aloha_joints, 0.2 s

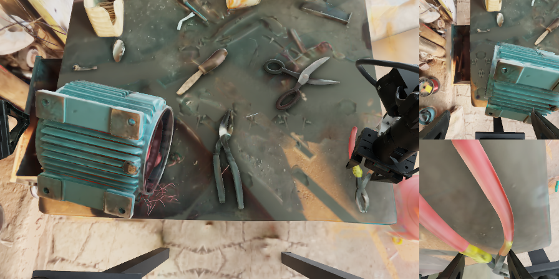R joints 8 107 70 -66 -6 36, 273 -250 40, -22 8 -97, -46 -89 4, 47. L joints 12 78 98 -84 5 12, 278 354 306, 46 1 -89, -1 -100 -2, 92. Camera 155 52 658, 28 3 -96, 2 -100 -2
[0.208, 1.362, 1.712, -1.460, 0.093, 0.201, 1.00, 0.146, 1.867, 1.227, -1.148, -0.101, 0.625, 0.51]

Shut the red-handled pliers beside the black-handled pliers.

[0.208, 1.362, 1.712, -1.460, 0.093, 0.201, 1.00, 0.147, 1.828, 1.260, -1.158, -0.097, 0.627, 0.03]
